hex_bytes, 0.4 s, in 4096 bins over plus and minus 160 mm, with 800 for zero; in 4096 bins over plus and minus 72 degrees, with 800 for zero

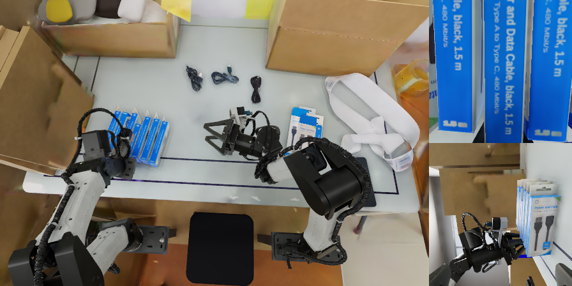R -17 690 272, -95 2 31, 1 100 -2, 94. L -287 778 199, 0 94 33, 97 7 -22, 22. Camera 817, 0 94 33, 100 0 0

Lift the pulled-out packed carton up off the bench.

8008008008008008000008897FB6297F67ED817CBB
